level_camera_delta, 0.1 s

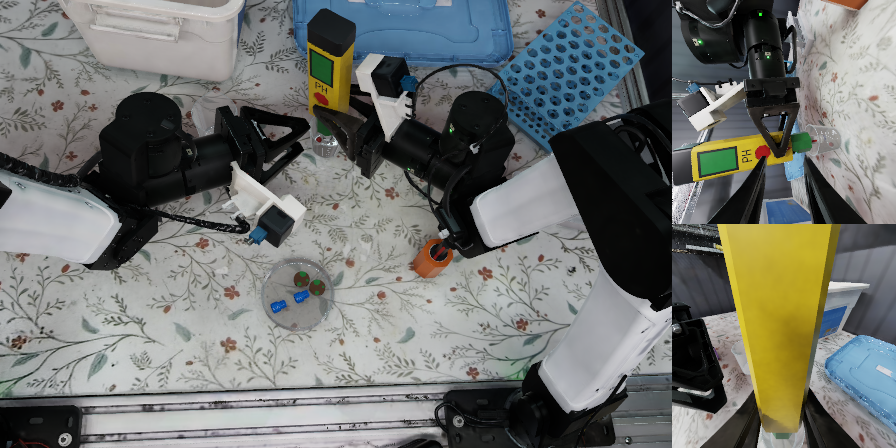R 61 587 374, -83 13 55, 55 0 83, 35. L 18 585 321, 87 20 44, -13 97 -19, 37. Camera 694, 11 93 35, 99 -11 0

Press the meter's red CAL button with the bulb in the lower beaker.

R500504496500500501465 L503506507497500502499
